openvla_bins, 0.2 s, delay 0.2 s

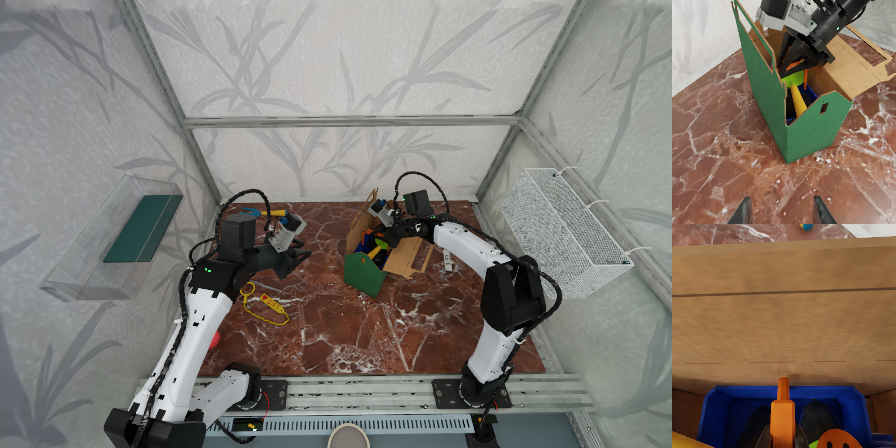R 126 31 904, -69 15 71, 48 -64 60, 12. L -81 64 696, 71 -10 70, 60 61 -52, 33. Camera 882, -1 -65 -76

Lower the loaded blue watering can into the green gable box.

128 130 131 127 128 128 0 128 128 128 128 128 128 92
